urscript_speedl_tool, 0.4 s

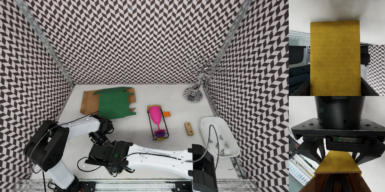R -140 662 151, -25 94 22, 70 2 72, 12. L -147 711 158, 62 45 -64, 72 -1 69, 64. Camera 797, -1 77 64, 100 1 0

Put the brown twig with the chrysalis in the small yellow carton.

speedl(in_tool([-0.001, -0.001, -0.002, 0.00, 0.00, 0.00]), a=5) # right
rq_move(177) # right
speedl(in_tool([0.000, 0.000, 0.000, 0.00, 0.00, 0.00]), a=5) # left
rq_move(94) # left
